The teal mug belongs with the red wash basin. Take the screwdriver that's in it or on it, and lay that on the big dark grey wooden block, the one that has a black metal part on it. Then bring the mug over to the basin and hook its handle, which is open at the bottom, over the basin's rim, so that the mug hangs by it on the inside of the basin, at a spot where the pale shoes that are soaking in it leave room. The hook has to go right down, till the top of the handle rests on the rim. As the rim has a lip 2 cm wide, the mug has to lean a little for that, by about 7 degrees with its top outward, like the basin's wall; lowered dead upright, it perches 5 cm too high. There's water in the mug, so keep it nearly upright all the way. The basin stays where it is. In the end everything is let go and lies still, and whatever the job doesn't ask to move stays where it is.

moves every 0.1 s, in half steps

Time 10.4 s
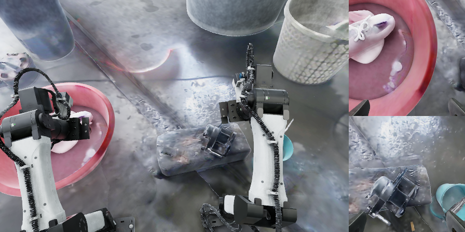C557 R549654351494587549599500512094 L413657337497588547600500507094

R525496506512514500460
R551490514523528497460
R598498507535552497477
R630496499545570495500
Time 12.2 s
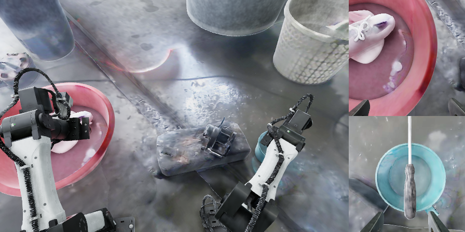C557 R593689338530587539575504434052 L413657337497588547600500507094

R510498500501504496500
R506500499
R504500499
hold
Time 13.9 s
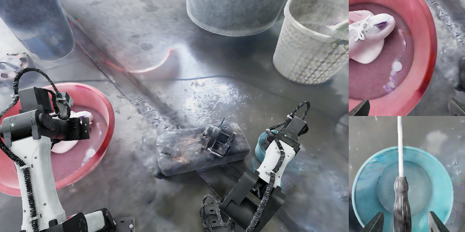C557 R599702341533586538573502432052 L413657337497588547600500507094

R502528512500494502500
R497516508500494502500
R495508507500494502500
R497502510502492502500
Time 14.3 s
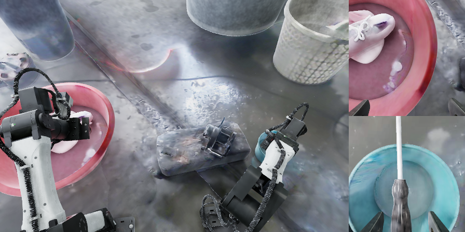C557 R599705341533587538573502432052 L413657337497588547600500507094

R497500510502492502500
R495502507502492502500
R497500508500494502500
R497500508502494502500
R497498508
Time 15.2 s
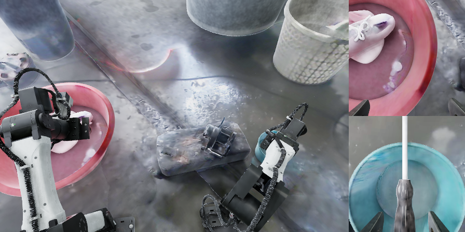C557 R598706342530587539575503434052 L413657337497588547600500507094

R502494502
R504496501
R504494501
R502494500
R502496502
R502496502
R502496502
R502496502
R502496502
R502496502
R502496502
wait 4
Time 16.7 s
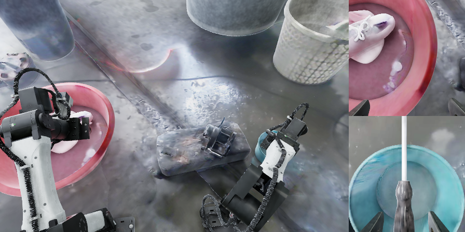C557 R599705342530587539575503434052 L413657337497588547600500507094

R498500502498500498460
R498500502500500498460
R498500502500500500467
R498500500500500500481
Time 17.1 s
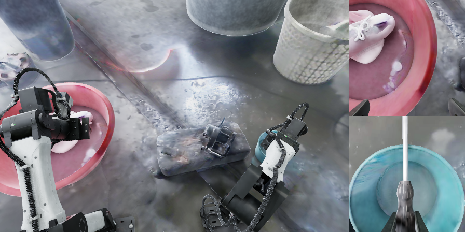C557 R598705342530587539575503434019 L413657337497588547600500507094

R498500500500500500481
R498500500500500500481
R487488492495498503490
R476476482489494508490
R454444481486480512490
R434418480486466514490
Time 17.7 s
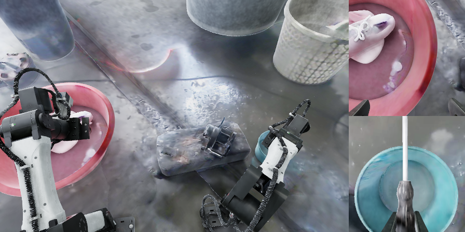C557 R598702342529588537576503435019 L413657337497588547600500507094

R406394482488450512490
R382382480490438513490
R367384482492438511490
R364392479492444511490
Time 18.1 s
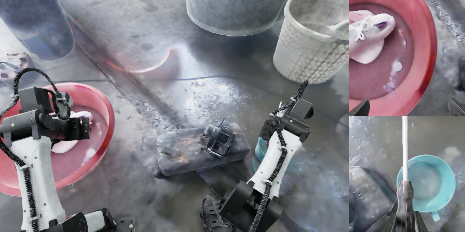C557 R585679344518588545591502459019 L413657337497588547600500507094

R362412479493460509490
R362426477493474505490
R360442477495490503490
R368452476498506500490
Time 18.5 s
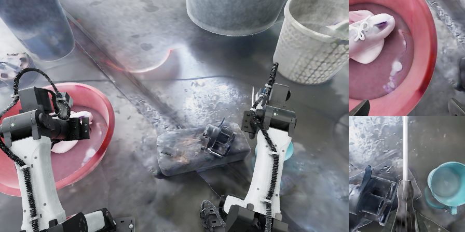C557 R565666347508587549598503478019 L413657337497588547600500507094

R369466480500512498490
R373476487504514499490
R366490492506506499490
R363500499508500501490
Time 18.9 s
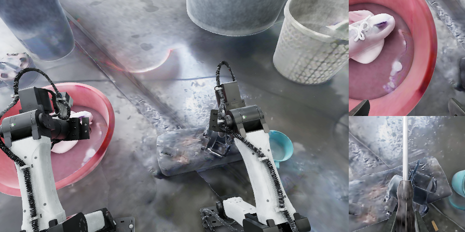C557 R537660347502585553599505489019 L413657337497588547600500507094

R357522511506488501490
R351538522508480501490
R355562533512476504490
R361584536515472506490
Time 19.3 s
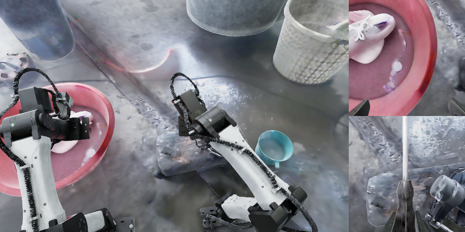C557 R508666347489584553599507510019 L413657337497588547600500507094

R390618532514480504490
R408632531514486504490
R442630522510492502490
R467622515506498499490
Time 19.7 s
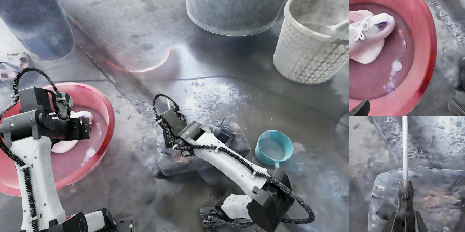C557 R495688347483584551598507521019 L413657337497588547600500507094

R490598511505502497490
R501584504503504494490
R510566498499504492490
R518556491498504490490
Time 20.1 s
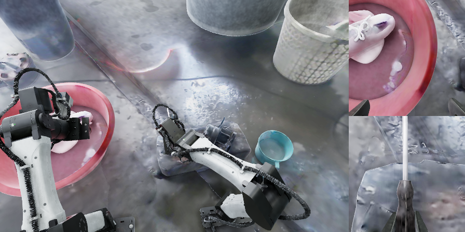C557 R495700346484585550598506521019 L413657337497588547600500507094

R515540492498504490490
R515530494499504492490
R512524498499504492490
R513524496499504492490
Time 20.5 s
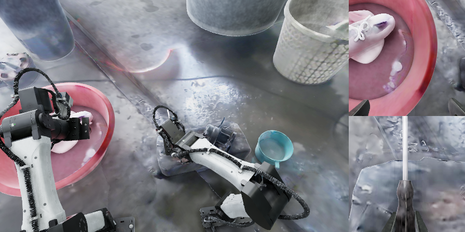C557 R495701346484585550598505521019 L413657337497588547600500507094

R513524496499504492490
R515524496499504492490
R513520496499504492490
R509512497
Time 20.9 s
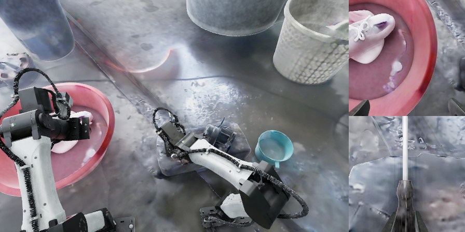C557 R496703346487586550598503520019 L413657337497588547600500507094

R504504501
R504506501
R504506499
R504506499
R504506499
R504504499
R504506499
R502504498
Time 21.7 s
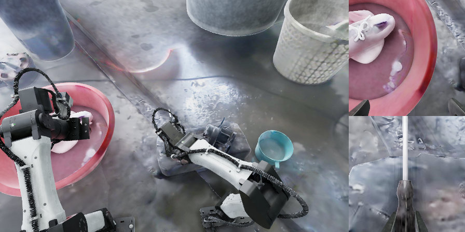C557 R496703346488586550598503520019 L413657337497588547600500507094

R502504498500500498523
R502504498498500498523
R502504498498500500520
hold
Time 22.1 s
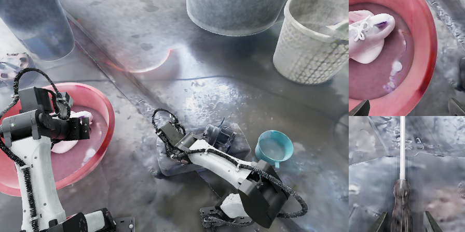C557 R497704346489586551598501519041 L413657337497588547600500507094

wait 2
R501498496
R501500494496498499500
R511482483493498495500
R522464475487498490500
R539422470484498487500
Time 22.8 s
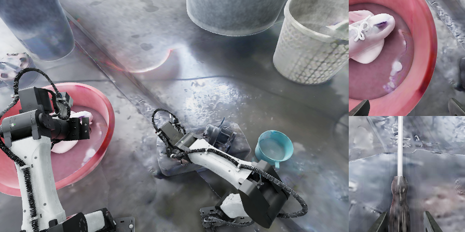C557 R498703345492587548598499519042 L413657337497588547600500507094

R550384465482498487500
R566350466487498492500
R587336459489496494500
R611346450490494498500
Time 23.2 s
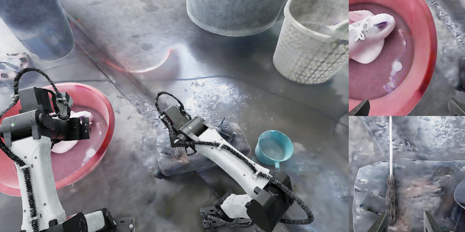C557 R505681345493588547599499516042 L413657337497588547600500507094

R622360444491490503500
R632396443497484506500
R630418445503476509500
R632450455509474509500
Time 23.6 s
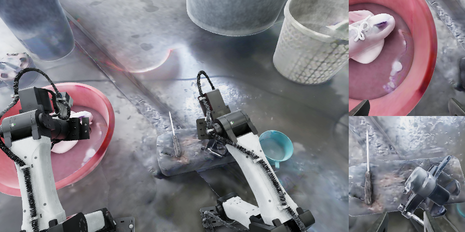C557 R529665343492586550599503511042 L413657337497588547600500507094

R626466467517470511500
R633494478521472505500
R632520486520472499500
R637538492519476495500
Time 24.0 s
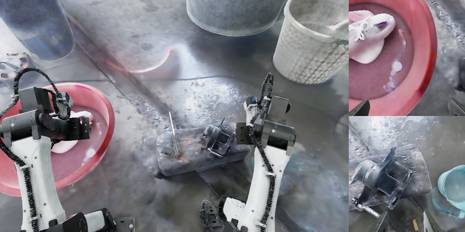C557 R556665339494585553600505503042 L413657337497588547600500507094

R643538506522480489500
R652546509518484491500
R656550510516488490500
R659550506515492492500
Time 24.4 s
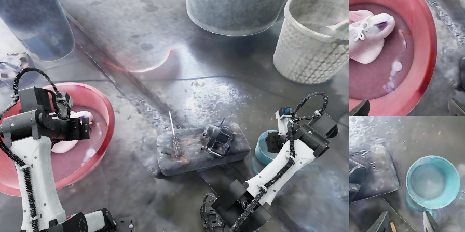C557 R584676335498584554600505496042 L413657337497588547600500507094

R658550502515494494500
R638540499513496496500
R623524501512496498500
R592496506515498494500
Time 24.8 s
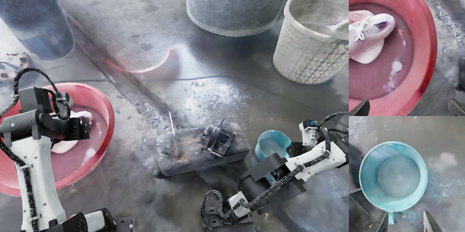C557 R607690332497586551599509490042 L413657337497588547600500507094

R570484507515500496500
R535476509512496498500
R516472513512494498500
R504472515512492498500
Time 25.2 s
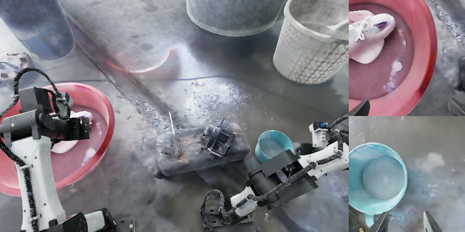C557 R617692331499585552599508488042 L413657337497588547600500507094

R498474514512494498500
R498472512512494500500
R498474512512494500500
R497476510510494500500
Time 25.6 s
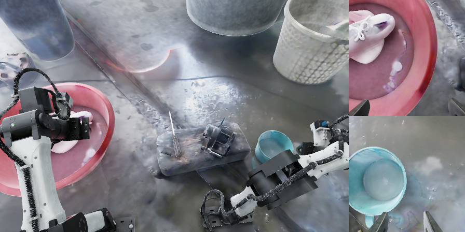C557 R617690332500584555599507489042 L413657337497588547600500507094

R493486507508496501500
R491494503
R494498499
R494498497
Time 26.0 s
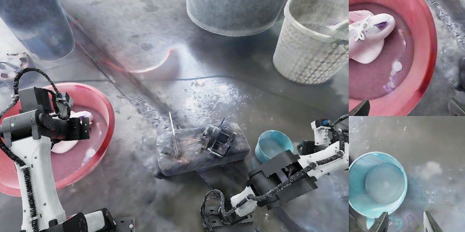C557 R617688333499582558599507491042 L413657337497588547600500507094

R496500497
R496500497
R496500497
hold
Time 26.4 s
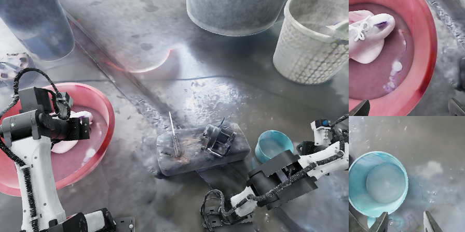C557 R617688333498582557599508491042 L413657337497588547600500507094

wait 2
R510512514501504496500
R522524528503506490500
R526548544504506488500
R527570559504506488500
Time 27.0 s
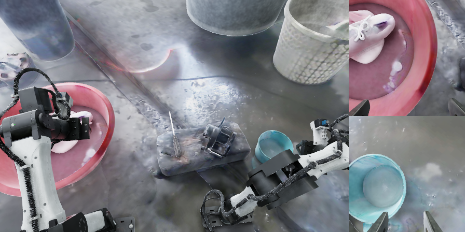C557 R618690334500581558599507490042 L413657337497588547600500507094

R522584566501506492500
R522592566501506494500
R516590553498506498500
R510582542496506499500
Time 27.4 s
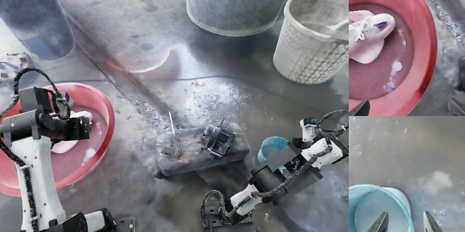C557 R617702344499581559599508492042 L413657337497588547600500507094

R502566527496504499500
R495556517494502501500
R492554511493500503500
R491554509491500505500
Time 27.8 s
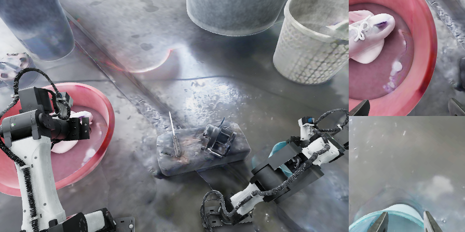C557 R618704346500580560599506492042 L413657337497588547600500507094

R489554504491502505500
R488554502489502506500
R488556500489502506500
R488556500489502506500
